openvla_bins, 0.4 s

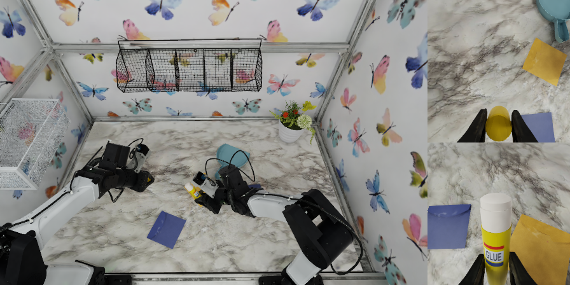R -52 198 869, -76 17 63, 38 -67 64, 24. L -234 128 853, 36 15 92, 89 24 -38, 25. Camera 876, 0 -64 -77

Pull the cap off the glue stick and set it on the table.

128 128 128 128 128 128 0 97 147 152 127 111 131 0
